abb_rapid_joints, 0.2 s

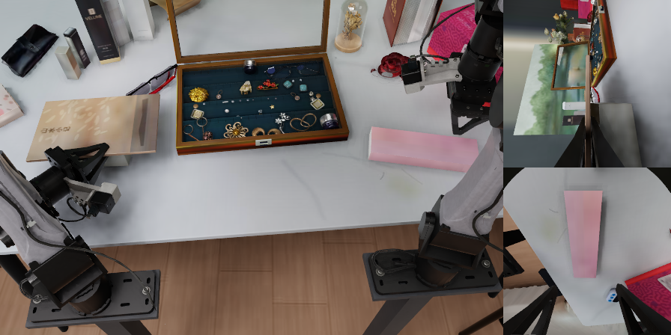R joints -20 90 71 -71 1 -96, 255 -371 128, -1 0 -100, 97 -24 -1, 87. L joints 39 112 9 74 81 116, 264 283 73, 71 -69 -9, -9 3 -100, 7. Camera -254 19 719, 57 -2 -82, -7 -100 -3
T_ROB_R: MoveAbsJ [-20.1,89.7,71.1,-71.4,0.9,-96.0], vmax, fine, tool0;
T_ROB_R: g_MoveTo 87.4;
T_ROB_L: MoveAbsJ [38.6,111.8,9.2,74.2,81.1,116.4], vmax, fine, tool0;
T_ROB_L: g_MoveTo 6.9;

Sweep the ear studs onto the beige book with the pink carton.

T_ROB_R: g_MoveTo 88.4;
T_ROB_L: MoveAbsJ [39.5,118.9,8.4,78.8,85.3,117.8], vmax, fine, tool0;
T_ROB_L: g_MoveTo 0.0;
